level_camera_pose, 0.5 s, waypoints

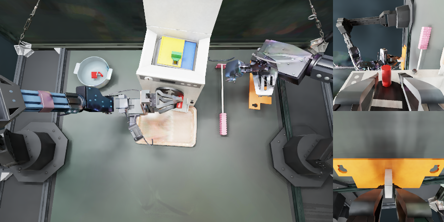R 327 614 234, 42 91 -2, 11 -3 99, 11. L 28 555 153, 100 0 2, 0 100 2, 34. Camera 703, -1 98 22, 100 1 0
R582653309542591498511497599011 L507639288600500502500600502034

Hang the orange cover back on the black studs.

R565645281530586541500457590000 L493636285600503502497600497036
